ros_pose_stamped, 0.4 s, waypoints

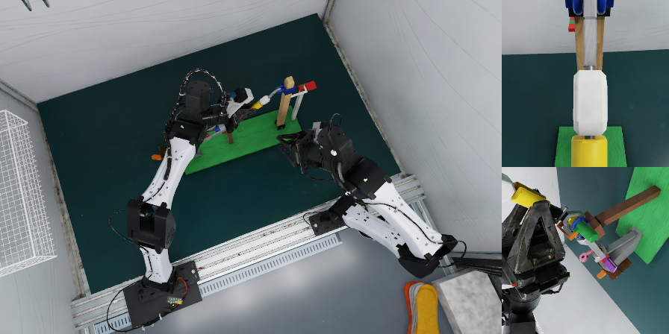R 238 -161 277, 68 53 -51, -58 -4 -81, 31. L 379 -126 234, 0 -94 -34, -100 0 -2, 16. Camera 9 12 1093, 23 -8 -97, -34 -94 0
right_pose: {position: {x: 0.2379, y: -0.1607, z: 0.2766}, orientation: {x: -0.706, y: 0.505, z: -0.141, w: 0.476}}
right_gripper: {position: 0.0310}
left_pose: {position: {x: 0.3789, y: -0.1265, z: 0.2340}, orientation: {x: 0.574, y: -0.585, z: 0.410, w: 0.400}}
left_gripper: {position: 0.0159}

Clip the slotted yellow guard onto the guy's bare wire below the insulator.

right_pose: {position: {x: 0.2378, y: -0.1607, z: 0.2765}, orientation: {x: -0.706, y: 0.505, z: -0.141, w: 0.476}}
left_pose: {position: {x: 0.3756, y: -0.1247, z: 0.2037}, orientation: {x: 0.596, y: -0.570, z: 0.387, w: 0.412}}
left_gripper: {position: 0.0000}
